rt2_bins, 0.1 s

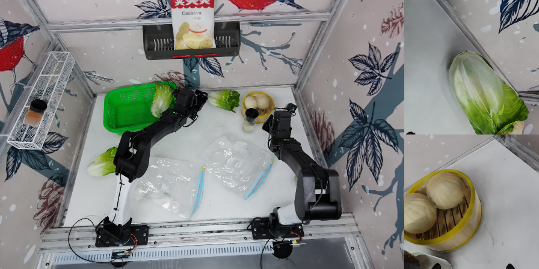R 424 -353 144, 82 -24 -52, -43 -86 -29, 48. L 563 -27 128, 74 -45 -49, 25 -50 83, 92. Camera -141 -18 969, 53 -1 -85, -4 -100 -2

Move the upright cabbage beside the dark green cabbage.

0 133 128 129 133 136 124 152 125 137 131 137 126 122 0
